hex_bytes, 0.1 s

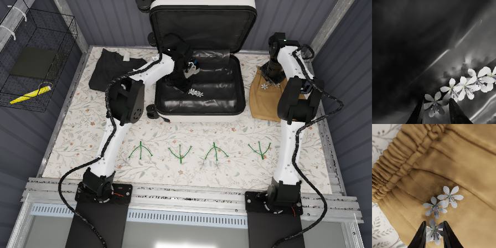R 384 809 647, 19 97 16, 56 3 -83, 21. L -6 823 607, 22 97 13, 75 -8 -66, 32. Camera 862, 0 88 47, 100 0 0

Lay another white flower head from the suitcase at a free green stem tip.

800800800800800800CDA8008008008047F880EB9F
